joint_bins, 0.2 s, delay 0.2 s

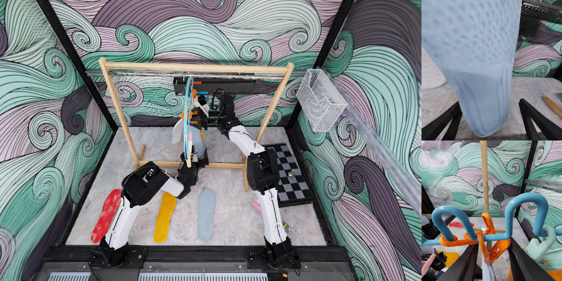R joints 20 134 119 13 -72 -2, 487 47 321, -3 100 0, 100 3 1, 43. L joints -42 132 61 71 -35 -7, 467 14 115, 99 -12 -1, -12 -99 12, 89. Camera -126 -64 877, 65 1 -76, 1 -100 -1

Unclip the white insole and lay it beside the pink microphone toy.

128 128 128 129 128 128 121 127 129 128 124 125 128 234
